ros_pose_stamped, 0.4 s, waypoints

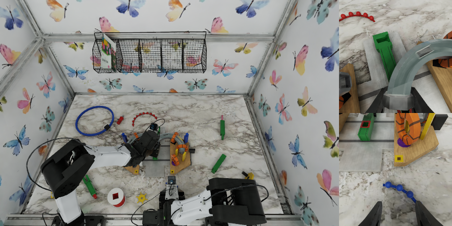R 129 -70 37, 78 -1 -63, 0 -100 1, 51. L 348 16 59, 67 -24 -70, -34 -94 1, 36. Camera -122 -60 883, 63 0 -78, 0 -100 0
right_pose: {position: {x: 0.1292, y: -0.0705, z: 0.0366}, orientation: {x: 0.903, y: 0.001, z: 0.430, w: 0.004}}
right_gripper: {position: 0.0506}
left_pose: {position: {x: 0.3482, y: 0.0156, z: 0.0586}, orientation: {x: 0.910, y: -0.156, z: 0.378, w: 0.069}}
left_gripper: {position: 0.0363}

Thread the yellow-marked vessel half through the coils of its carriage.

right_pose: {position: {x: 0.1292, y: -0.0706, z: 0.0366}, orientation: {x: 0.903, y: 0.001, z: 0.430, w: 0.005}}
right_gripper: {position: 0.0514}
left_pose: {position: {x: 0.3482, y: 0.0134, z: 0.0607}, orientation: {x: 0.906, y: -0.170, z: 0.380, w: 0.071}}
left_gripper: {position: 0.0334}
